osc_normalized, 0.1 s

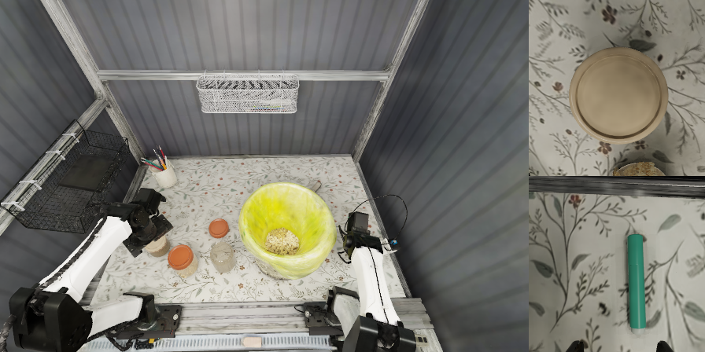R 156 -432 102, 14 -53 -84, -99 -11 -9, 43. L 220 314 139, 18 20 -96, 74 -68 -1, 94. Camera -130 -71 883, 65 -1 -76, -2 -100 0

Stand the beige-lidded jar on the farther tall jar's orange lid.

[0.003, 0.001, 0.004, 0.003, -0.002, 0.003, 0.10, 0.000, 0.000, 0.000, 0.000, 0.000, 0.000, -1.00]
